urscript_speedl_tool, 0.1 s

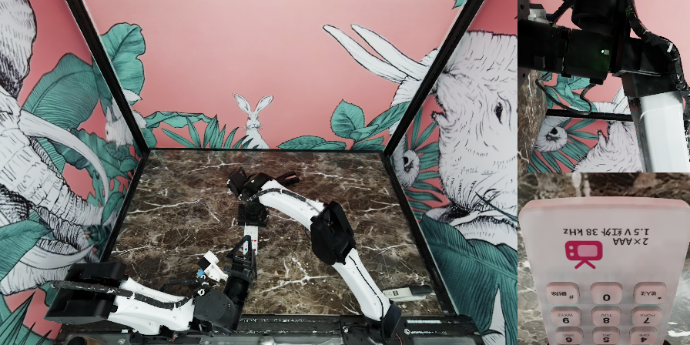R -18 837 448, -8 100 1, 100 8 -2, 48. L -18 651 285, 27 -3 96, -11 -99 0, 80. Camera 889, 1 77 64, 100 -1 0

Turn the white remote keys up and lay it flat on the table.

speedl(in_tool([0.003, -0.005, 0.026, 0.01, -0.03, 0.01]), a=5) # right
rq_move(163) # right
speedl(in_tool([0.000, 0.000, 0.000, 0.00, 0.00, 0.00]), a=5) # left
rq_move(33) # left
